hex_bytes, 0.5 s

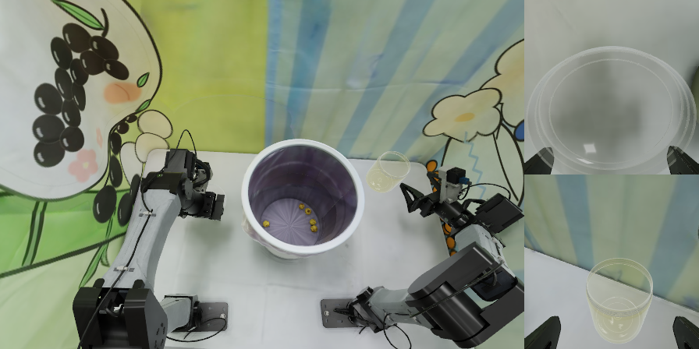R 439 662 320, -36 28 89, 93 1 38, 92. L -155 710 253, 17 97 15, 98 -15 -15, 90. Camera 820, 0 89 46, 100 0 0

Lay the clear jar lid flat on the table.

8008008008008008000007777CCB0D8BF75B7F70C3
